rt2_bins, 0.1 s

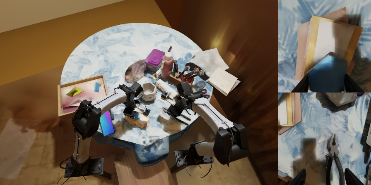R 261 -216 103, 26 30 -92, 75 -66 -1, 65. L 278 8 47, -8 -16 -98, -89 46 -1, 58. Camera -139 -7 942, 54 -3 -84, -9 -100 -2

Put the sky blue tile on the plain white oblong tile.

0 128 128 128 128 128 128 77 128 127 127 128 128 128 211
